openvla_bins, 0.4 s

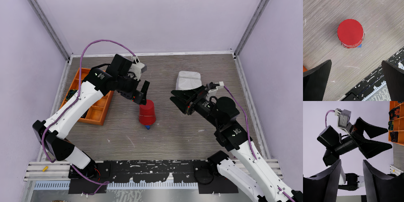R 89 -23 694, -68 -61 40, 2 53 85, 37. L -64 -21 824, 51 9 85, 76 41 -50, 90. Camera 952, -4 -49 -87

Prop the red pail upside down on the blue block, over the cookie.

128 128 128 128 128 128 103 128 128 129 128 128 128 255
